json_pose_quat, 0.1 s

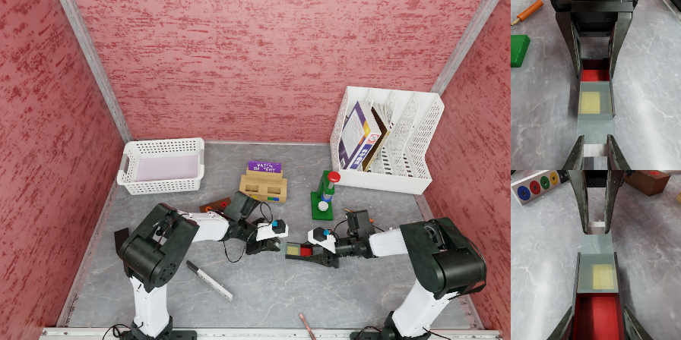R 259 -114 21, 9 86 -50, 100 -10 1, 44. L 268 -12 45, -7 -80 -59, -99 10 -2, 21. Camera -128 71 884, 64 -2 -77, 0 -100 2
{"right": {"position": [0.259, -0.114, 0.021], "rotation": [0.330, -0.639, -0.586, -0.373], "gripper": 0.044}, "left": {"position": [0.268, -0.012, 0.045], "rotation": [0.330, 0.595, -0.665, 0.307], "gripper": 0.021}}

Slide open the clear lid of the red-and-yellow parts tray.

{"right": {"gripper": 0.000}, "left": {"position": [0.265, 0.012, 0.044], "rotation": [0.326, 0.595, -0.668, 0.306], "gripper": 0.000}}
